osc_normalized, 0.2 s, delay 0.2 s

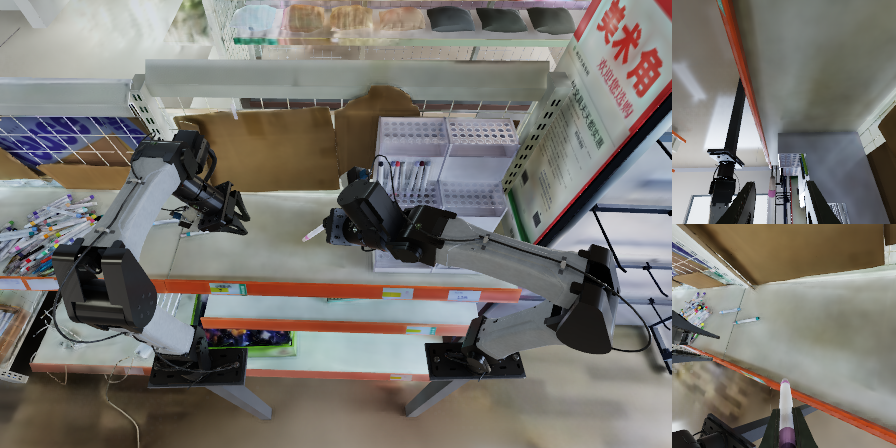R 225 9 244, 55 55 -63, 22 -82 -53, 9. L 259 198 197, -1 -50 -87, 100 -5 2, 34. Camera -195 -2 888, 54 0 -84, -2 -100 -1

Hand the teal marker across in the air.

[0.025, -0.344, 0.107, -0.163, 0.069, -0.108, 1.00, 0.142, 0.225, -0.185, 0.217, 0.036, 0.097, 0.24]
